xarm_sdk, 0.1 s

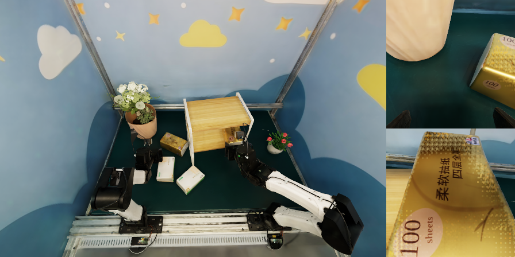R 328 -158 200, 93 5 -36, 7 -100 6, 75. L 379 295 52, 88 -2 -48, 0 -100 4, 92. Camera -118 75 875, 63 -3 -78, -2 -100 2
right.set_servo_cartesian([328.2, -157.7, 200.2, 170.8, -68.5, 12.8])
right.set_gripper_position(693)
left.set_servo_cartesian([378.6, 295.4, 52.1, 175.5, -61.0, 3.7])
left.set_gripper_position(850)

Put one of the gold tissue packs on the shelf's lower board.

right.set_servo_cartesian([344.3, -137.9, 205.9, 179.5, -71.1, 8.8])
right.set_gripper_position(313)
left.set_servo_cartesian([378.7, 295.4, 52.3, 175.6, -61.0, 3.7])
